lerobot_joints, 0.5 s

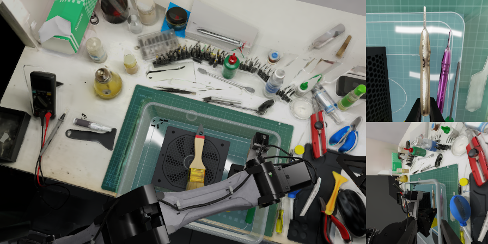R joints -37 111 94 -84 -56 -28, 354 -314 183, 42 74 -53, -4 -57 -82, 32. L joints -57 133 111 -64 -13 -58, 291 -137 34, 22 7 -97, 3 -100 -6, 12. Camera 117 -30 963, 28 8 -96, 27 -96 0
{"right_j1.pos": -36.9, "right_j2.pos": 110.6, "right_j3.pos": 93.8, "right_j4.pos": -83.9, "right_j5.pos": -56.3, "right_j6.pos": -28.0, "right_grip.pos": 35, "left_j1.pos": -56.5, "left_j2.pos": 132.5, "left_j3.pos": 110.8, "left_j4.pos": -63.6, "left_j5.pos": -12.6, "left_j6.pos": -57.5, "left_grip.pos": 13}

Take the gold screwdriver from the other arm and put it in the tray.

{"right_j1.pos": -37.4, "right_j2.pos": 108.1, "right_j3.pos": 94.2, "right_j4.pos": -82.4, "right_j5.pos": -56.2, "right_j6.pos": -28.4, "right_grip.pos": 35, "left_j1.pos": -56.5, "left_j2.pos": 133.4, "left_j3.pos": 109.5, "left_j4.pos": -64.6, "left_j5.pos": -14.1, "left_j6.pos": -57.8, "left_grip.pos": 29}
